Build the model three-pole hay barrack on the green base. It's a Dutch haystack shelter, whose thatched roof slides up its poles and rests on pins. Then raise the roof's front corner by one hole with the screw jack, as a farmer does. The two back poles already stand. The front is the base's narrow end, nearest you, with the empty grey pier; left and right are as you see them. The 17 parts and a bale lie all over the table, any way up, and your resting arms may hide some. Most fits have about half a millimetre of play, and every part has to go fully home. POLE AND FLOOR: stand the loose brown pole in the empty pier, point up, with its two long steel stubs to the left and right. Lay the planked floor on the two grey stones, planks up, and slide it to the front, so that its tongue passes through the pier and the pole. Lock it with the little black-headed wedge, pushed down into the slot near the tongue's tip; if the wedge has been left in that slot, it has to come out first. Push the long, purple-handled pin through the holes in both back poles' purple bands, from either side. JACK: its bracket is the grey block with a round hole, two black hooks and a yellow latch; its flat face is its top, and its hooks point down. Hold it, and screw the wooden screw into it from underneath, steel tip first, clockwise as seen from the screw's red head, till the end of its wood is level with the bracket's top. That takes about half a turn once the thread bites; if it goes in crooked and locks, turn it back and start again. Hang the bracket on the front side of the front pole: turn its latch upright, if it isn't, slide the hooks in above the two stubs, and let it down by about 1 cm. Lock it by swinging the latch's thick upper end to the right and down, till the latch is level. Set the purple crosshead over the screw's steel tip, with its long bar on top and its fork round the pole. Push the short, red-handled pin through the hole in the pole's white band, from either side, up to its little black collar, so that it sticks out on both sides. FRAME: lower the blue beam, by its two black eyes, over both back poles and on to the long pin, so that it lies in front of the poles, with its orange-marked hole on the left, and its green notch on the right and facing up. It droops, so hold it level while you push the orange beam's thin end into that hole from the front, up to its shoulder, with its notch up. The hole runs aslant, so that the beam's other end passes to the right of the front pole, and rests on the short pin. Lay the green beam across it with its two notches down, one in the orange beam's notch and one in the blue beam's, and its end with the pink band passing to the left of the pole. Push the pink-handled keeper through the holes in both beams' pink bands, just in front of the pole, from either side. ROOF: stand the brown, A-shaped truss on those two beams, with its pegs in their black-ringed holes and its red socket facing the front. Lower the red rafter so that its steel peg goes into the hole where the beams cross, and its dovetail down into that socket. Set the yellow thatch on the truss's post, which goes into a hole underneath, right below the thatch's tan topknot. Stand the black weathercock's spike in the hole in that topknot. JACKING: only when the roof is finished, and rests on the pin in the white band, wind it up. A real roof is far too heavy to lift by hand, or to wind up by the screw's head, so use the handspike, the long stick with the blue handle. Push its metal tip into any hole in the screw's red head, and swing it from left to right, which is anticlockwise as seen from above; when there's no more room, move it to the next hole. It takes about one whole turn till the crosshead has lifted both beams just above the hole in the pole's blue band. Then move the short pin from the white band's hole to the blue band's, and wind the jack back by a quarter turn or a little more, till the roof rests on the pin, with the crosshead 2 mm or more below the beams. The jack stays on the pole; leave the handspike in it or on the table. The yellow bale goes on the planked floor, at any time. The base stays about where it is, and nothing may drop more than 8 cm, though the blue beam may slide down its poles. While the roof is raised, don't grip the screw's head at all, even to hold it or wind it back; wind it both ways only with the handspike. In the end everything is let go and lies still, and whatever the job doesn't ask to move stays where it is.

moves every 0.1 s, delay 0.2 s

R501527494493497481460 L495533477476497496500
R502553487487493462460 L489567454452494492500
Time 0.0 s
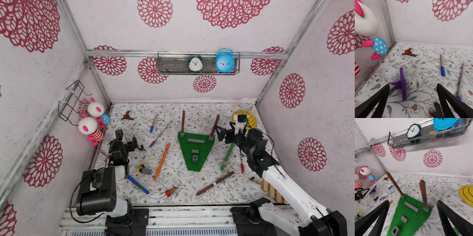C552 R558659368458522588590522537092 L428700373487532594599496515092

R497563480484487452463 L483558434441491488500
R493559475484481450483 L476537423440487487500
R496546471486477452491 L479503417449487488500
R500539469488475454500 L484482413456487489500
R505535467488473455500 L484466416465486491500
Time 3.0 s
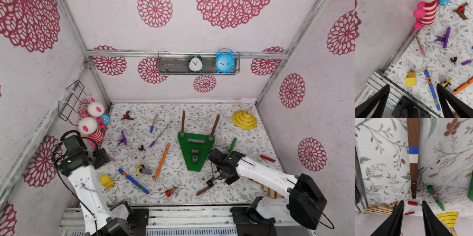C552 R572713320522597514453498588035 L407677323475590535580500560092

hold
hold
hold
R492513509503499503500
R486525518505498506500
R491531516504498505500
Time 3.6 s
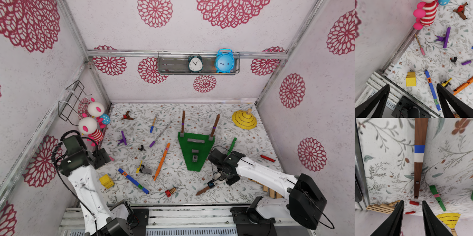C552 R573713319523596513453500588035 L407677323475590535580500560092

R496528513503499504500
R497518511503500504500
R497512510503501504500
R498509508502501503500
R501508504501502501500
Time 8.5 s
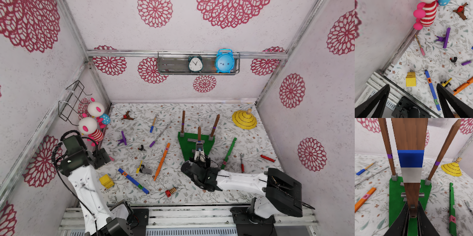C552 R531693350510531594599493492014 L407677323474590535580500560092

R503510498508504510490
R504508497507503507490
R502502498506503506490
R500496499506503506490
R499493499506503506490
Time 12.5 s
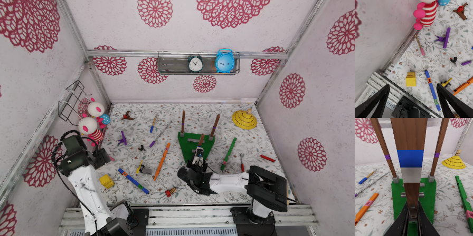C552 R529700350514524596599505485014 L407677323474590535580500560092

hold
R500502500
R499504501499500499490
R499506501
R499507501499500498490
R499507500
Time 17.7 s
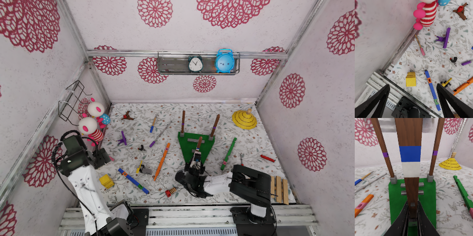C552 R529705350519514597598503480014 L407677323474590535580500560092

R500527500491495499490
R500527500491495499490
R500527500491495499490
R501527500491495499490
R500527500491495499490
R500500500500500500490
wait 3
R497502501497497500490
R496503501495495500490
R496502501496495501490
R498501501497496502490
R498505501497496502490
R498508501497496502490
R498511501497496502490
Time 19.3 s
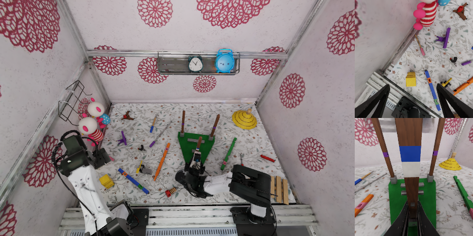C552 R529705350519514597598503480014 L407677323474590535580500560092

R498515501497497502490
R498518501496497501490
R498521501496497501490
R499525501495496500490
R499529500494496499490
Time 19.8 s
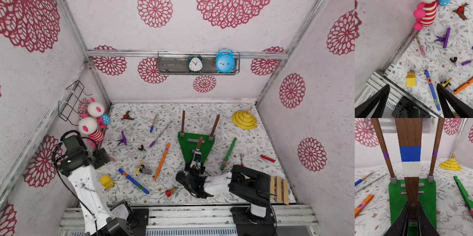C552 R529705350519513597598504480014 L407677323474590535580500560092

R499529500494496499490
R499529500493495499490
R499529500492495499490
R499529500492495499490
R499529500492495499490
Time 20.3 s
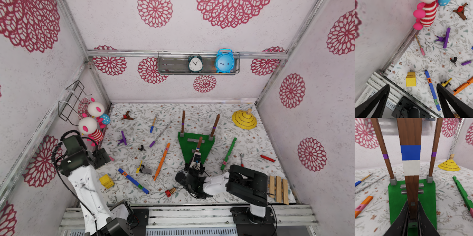C552 R529705350520510597598504479015 L407677323474590535580500560092

R499529500492495499490
R499529500492495499490
R499529500492494499490
R499529500491494499490
R499529500491494500490
R499529500491494499490
R499529500491494499490
R499529500491494499490
R500500500500500500490
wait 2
R499502500
R498503500497497499490
R497505500494495499490
R497503501495495500490
R498501501496496502490
R498505501497496502490
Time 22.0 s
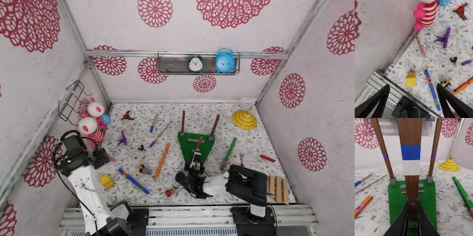C552 R529705350521510597598504479015 L407677323474590535580500560092

R498509501497496502490
R498512501497497502490
R498515501497497501490
R498519501497497501490
R498523501496497501490
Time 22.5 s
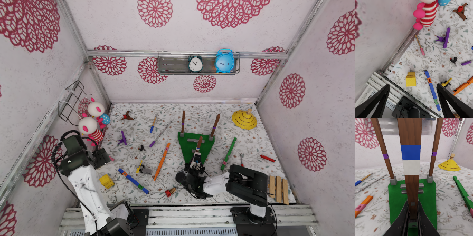C552 R529705350520510597598504479015 L407677323474590535580500560092

R499527500495496500490
R499531500494496499490
R499531500494495499490
R499531500493495499490
R499531500492494499490
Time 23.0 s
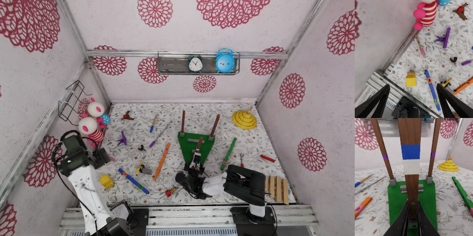C552 R529705350522508597597504478015 L407677323474590535580500560092

R499531500492494499490
R499531500492494499490
R499531500492494499490
R499531500491493499490
R499531500491493499490
R499531500491493499490
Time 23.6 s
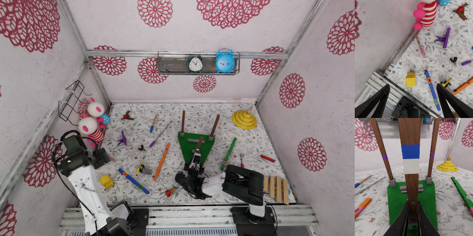C552 R529705350523507597597505477015 L407677323474590535580500560092

R499531500491493499490
R499531500491493499490
R499531500491493499490
R499531500491493499490
R500500500500500500490
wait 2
R499502500
R498503501497497499490
R497505502495495497490
R497504502494495497490
R498502503494494498490
R499500503494495500490
R499496503497496503490
R500496502498497503490
R500498502499498503490
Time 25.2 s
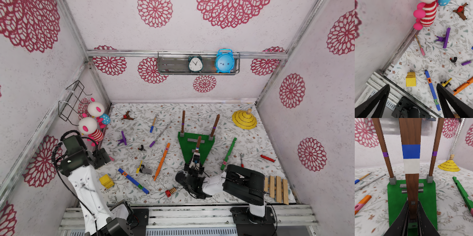C552 R529707351521510597598502479015 L407677323474590535580500560092

R500502502498498501490
R501505501498498500490
R501505501498498500490
R501504501498498500490
R500504501498498500490
R500504501498498500490
R500504501498498500490
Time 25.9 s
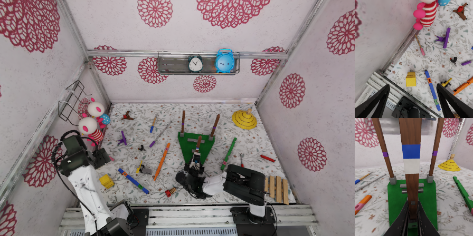C552 R529707351520510597598502479015 L407677323474590535580500560092

R500504501498498500490
R500504501498498500490
R500504501498498500490
R500504501498498499490
R500504501498498499490
R500504501497498498490
R499504501497498498490
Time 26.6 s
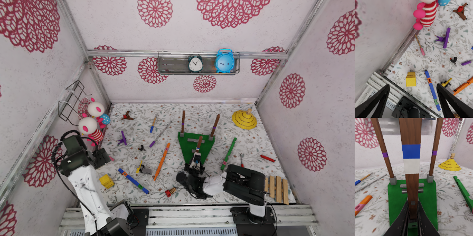C552 R529707351520510597598504480015 L407677323474590535580500560092

R499504502497498498490
R498505501497498499490
R496506501497498499490
R496509501497499499490
R496511501497499499490
R497515501497498498490
R498518501497498497490
R498518500497498497490
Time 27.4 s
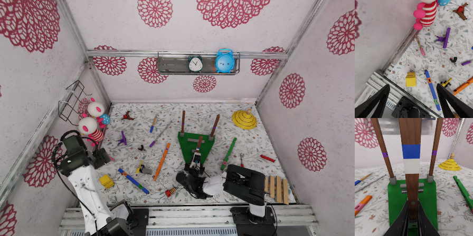C552 R529707351520510597598504479015 L407677323474590535580500560092

R498518501496498498490
R498518501496497498490
R498518501495497498490
R498518501495497498490
R498518501495497498490
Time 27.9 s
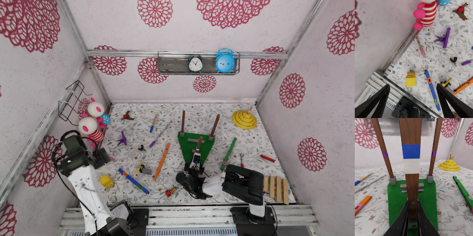C552 R529707351521509597598504479015 L407677323474590535580500560092

R498518501495497498490
R498518501495497498490
R498518501495497498490
R498518501495497498490
R498518501495497498490
R498518501495497498490
R498518501495497498490
R498514500497498498490
R499509499498498498490
R498509499498498498514
R498508498498498498505
R498508498498498498500
R502498497
R501493497502502500500
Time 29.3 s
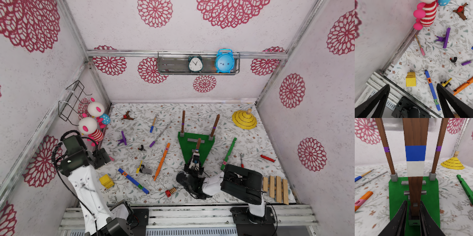C552 R528710351517512598598502483021 L407677323474590535580500560092

R501493497503502501500
R501492497503503501500
R501491497503503501500
R502491498503503501500
R501490499504503501500
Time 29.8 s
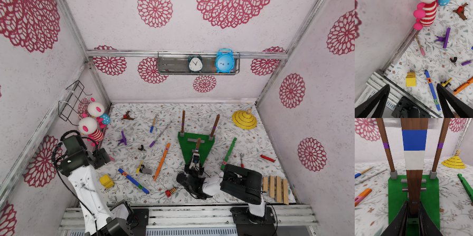C552 R528712351516514598599501483019 L407677323474590535580500560092

R500490499504502501500
R499491500503502501500
R498493500
R498495500
R500498500
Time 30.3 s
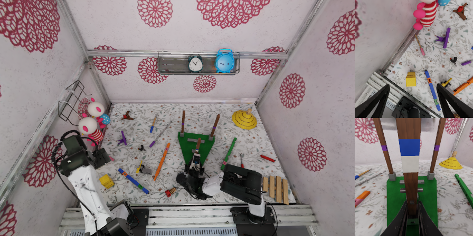C552 R529710351519511598598502481019 L407677323474590535580500560092

hold
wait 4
R500502500
R499502500499499500500
R499502500499499501510
R499501500500499501510
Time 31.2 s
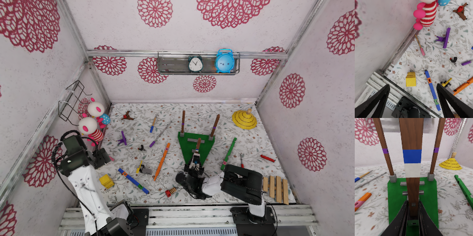C552 R529709351520511598598502480019 L407677323474590535580500560092

R499501500500499501505
hold
hold
R499502500
R506500493498501497500
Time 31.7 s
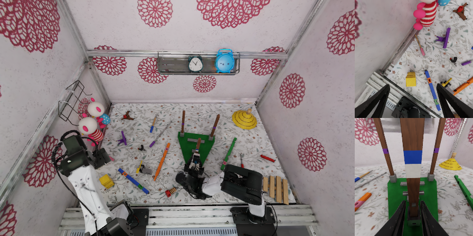C552 R529709351519511598598502480029 L407677323474590535580500560092

R512499486497503493500
R508489481498502495500
R501480481500501499500
R498477485
R498480488502502501500
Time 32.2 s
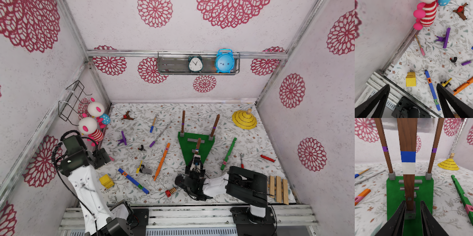C552 R530708347519513597598499481029 L407677323474590535580500560092

R498485492502502500500
R497487494502501500500
R499490496
R500490498503501501500
R500491499503502501500
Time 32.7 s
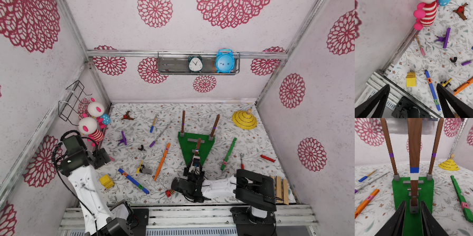C552 R527703343518514597598501482029 L407677323474590535580500560092

R500492500503502501500
R500492500503502500500
R500493500503502500500
R500494500
R500496500
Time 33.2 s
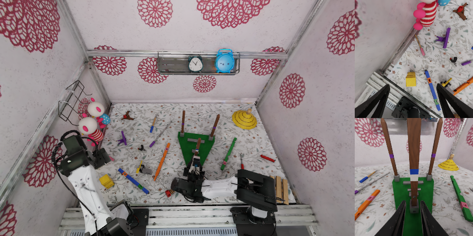C552 R527702343518514597598502482029 L407677323474590535580500560092

hold
hold
hold
hold
hold
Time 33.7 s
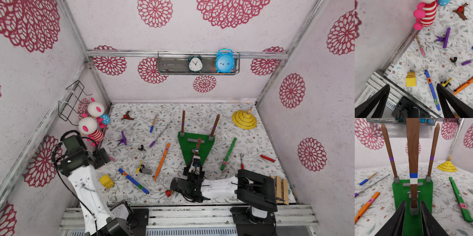C552 R527700343519511597598502480029 L407677323474590535580500560092

R484496494496495507536
R469490488493490514536
R452474479491485522518
R444461473490483527500
R443452468489482529500
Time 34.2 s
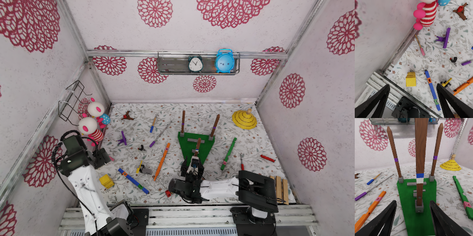C552 R521697340514514598598509485064 L407677323474590535580500560092

R447450465489481528500
R454452462487480525500
R457452459487479524500
R471443472487482525500
R484436485487486525500
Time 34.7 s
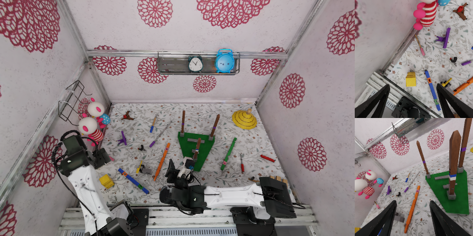C552 R500675326484523596589544504064 L407677323474590535580500560092

R507443516489495521500
R523452540490502517500
R538468554492506510500
R542474554493506507500
R546477546494504503500
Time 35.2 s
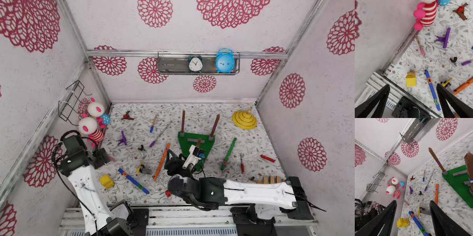C552 R500650329471525592571570503064 L407677323474590535580500560092

R549476543496503501500
R553489542496502492500
R555502542495501484500
R555521539492499477500
R555535535488498472500
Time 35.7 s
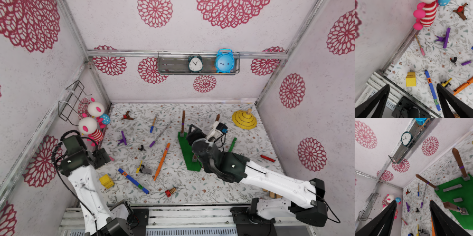C552 R524640351486529595568572488064 L407677323474590535580500560092

R556544528485496470500
R558545523484495471500
R561545515482494473500
R562543510481494475500
R561542503480493478500
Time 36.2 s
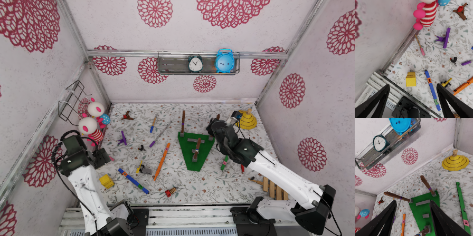C552 R552652366507543590585544472064 L407677323474590535580500560092

R562544498479493480500
R561545491477492483500
R560544486477491485500
R557544479476490488500
R554545474476489490500
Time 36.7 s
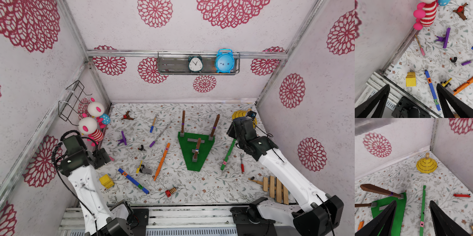C552 R583668368525560576591512461064 L407677323474590535580500560092

R549545467475488494500
R546545463475488496500
R540545456476487500500
R536545452477486503500
R527545446479485507500
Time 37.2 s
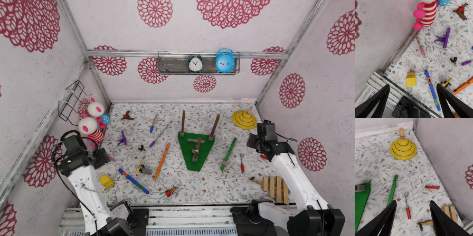C552 R611684355534577554591488460064 L407677323474590535580500560092

R520544444480484510500
R511543441484485514500
R506542439488488517500
R499538444493492517500
R494533452497495517500
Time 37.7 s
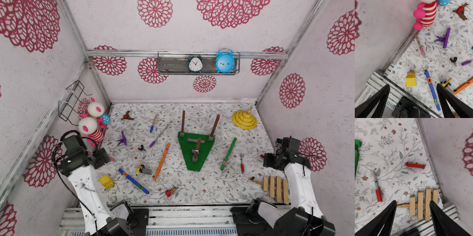C552 R628699330527591531593484466064 L407677323474590535580500560092

R488524469500494514500
R486518481503493512500
R487512491504494509500
R489510495505497507500
R491507500504497506500
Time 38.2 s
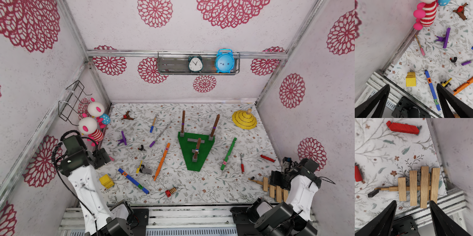C552 R631709311516596523593493463064 L407677323474590535580500560092

R491506503504497505500
R491505505504496505500
R491505505505497505500
R490505505505497505500
R490505505504497505500
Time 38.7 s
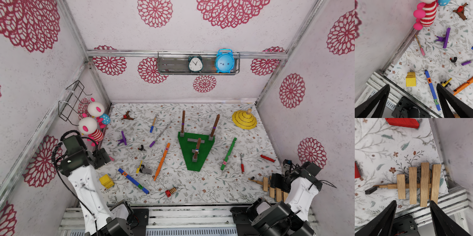C552 R631710309515596523593494463064 L407677323474590535580500560092

R492503505504497504500
R495501505503498503500
R497501503502499502500
R499501502
hold
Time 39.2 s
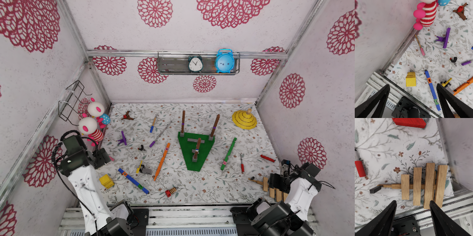C552 R628711310510596526594499465064 L407677323474590535580500560092

hold
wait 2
R506508503501502497500
R510517506501505495500
R508521506501504496500
R507519507501504497500
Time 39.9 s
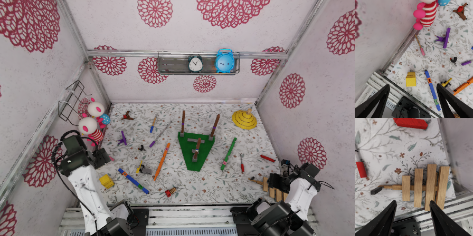C552 R628712311510596527594500465064 L407677323474590535580500560092

R507514507501503496500
R507512507501502496500
R507511506500501497500
R506512504
R502511501498501499500
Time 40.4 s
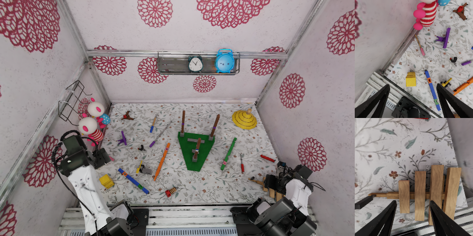C552 R628720313511596528593500464064 L407677323474590535580500560092

R499511499497501500500
R500506499
R502503499
R502503499
R501502499
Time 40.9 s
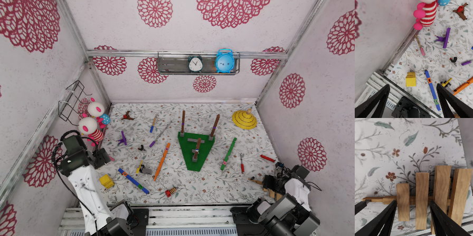C552 R628724313510596527593501464064 L407677323474590535580500560092

R501502499
R501502499
R501502498
R501502499
R501502499
R501502499
R501502499
R501502499
R501502499
R501502499499500499460
R501502499499500499460
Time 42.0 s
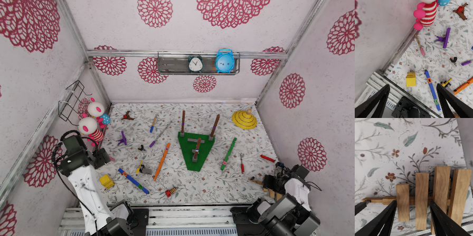C552 R628724313510596527593500464064 L407677323474590535580500560092

R502502498498501499460
R502502497498501499460
R502502498498501499460
R501501499
R501501499
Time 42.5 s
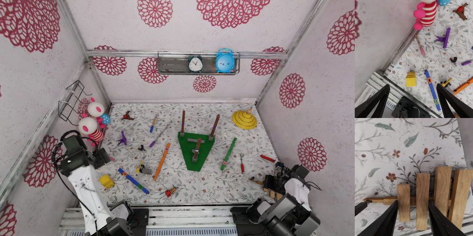C552 R628724313510596527593501464056 L407677323474590535580500560092

R501501499
R502501499
R501501498
R502501498
R502501498
R501501498
R501501499
R502501499
R501501499
R502501499
R502501498
R496487497498497501490 L508497520502507502460
R490473495497495503490 L516494540505513505460
R491459515498484502490 L535493557506522506460
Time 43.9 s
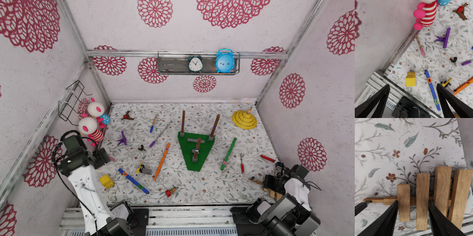C552 R628724313510596527593501463056 L407677323474590535581500559083

R494448538502474500490 L547491564507526506479
R490451560504464500490 L557489560508527505488
R483460568503460502490 L562488555509526505500
R470469570502459504490 L568490546509525504500
R463472571503459505490 L572490541509524503500
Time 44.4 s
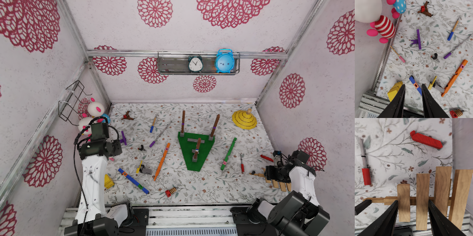C552 R627712325505597525599498488056 L427677343486588546597502526033

R454476569504460505490 L576491533509523502500
R449479566504461505490 L578491527509522501500
R442483561503463505490 L580491518508522500500
R439486557503464506490 L581491512508521500500
R440489547503469506490 L582492504508521499500
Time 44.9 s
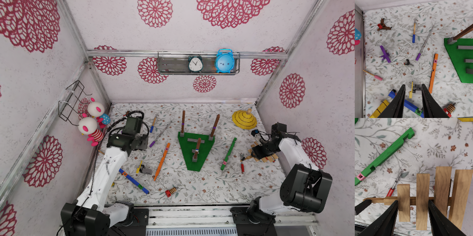C552 R613706352492597522592498540056 L460676355504585553599504486033

R444490539503473505490 L582493498508520498500
R457490526502480505490 L581494490508520498500
R468489519502485505490 L580494485508519497500
R478489511502491506490 L579493477507519496500
R482489508501493506490 L577493472507519496500
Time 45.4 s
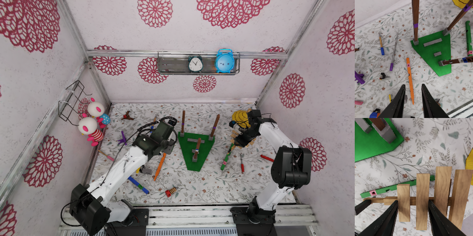C552 R593707370484597519572498570056 L494677351523582553588505453033

R487488505501495506490 L575493467507518495500
R488487504501496506490 L574493462507518494500
R490487502501496506490 L575489461508516490500
R491487502501497506490 L578484460509514487500
R491487503502497506490 L581489481509507484500
